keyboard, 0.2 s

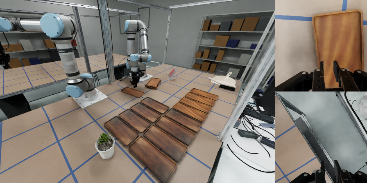R -967 243 790, -1 100 -1, -27 1 96, 22. L -26 527 1030, 0 100 0, -62 0 -78, 22. Camera 592, 0 50 87, 100 0 0

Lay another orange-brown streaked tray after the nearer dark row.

L> d3 f7 w7 q1
